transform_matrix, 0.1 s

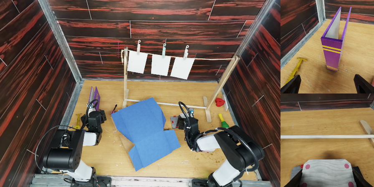R 377 -223 60, 89 -9 -44, -11 -99 -2, 74. L 376 367 87, 82 41 -41, 42 -91 -7, 91. Camera -101 53 893, 63 2 -78, 3 -100 0
right matrix: 0.435 -0.111 0.894 0.377 -0.065 -0.994 -0.091 -0.223 0.898 -0.018 -0.439 0.060; gripper: 0.074
left matrix: 0.399 0.418 0.816 0.376 0.110 -0.905 0.410 0.367 0.910 -0.074 -0.408 0.087; gripper: 0.091

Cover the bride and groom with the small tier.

right matrix: 0.395 -0.118 0.911 0.377 -0.075 -0.993 -0.096 -0.224 0.916 -0.031 -0.400 0.060; gripper: 0.071
left matrix: 0.399 0.418 0.816 0.376 0.111 -0.905 0.410 0.367 0.910 -0.073 -0.407 0.087
